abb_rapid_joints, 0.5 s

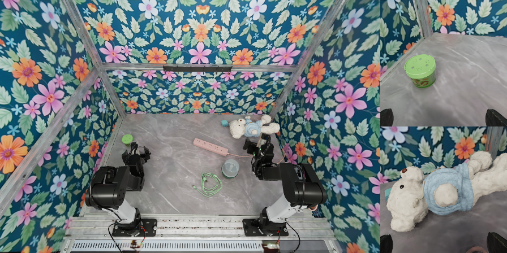R joints -3 95 27 54 5 10, 425 -340 111, 96 -13 -25, -17 -98 -12, 94. L joints 1 94 16 63 -18 1, 374 365 91, 91 33 -25, 32 -94 -10, 94. Camera -101 55 881, 64 -1 -77, 0 -100 1
T_ROB_R: MoveAbsJ [-2.8,94.9,27.2,54.0,4.7,9.7], vmax, fine, tool0;
T_ROB_R: g_MoveTo 93.6;
T_ROB_L: MoveAbsJ [1.1,94.0,16.1,63.4,-18.5,0.8], vmax, fine, tool0;
T_ROB_L: g_MoveTo 93.6;

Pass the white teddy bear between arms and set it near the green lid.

T_ROB_R: MoveAbsJ [-3.3,97.9,29.5,57.9,4.5,11.0], vmax, fine, tool0;
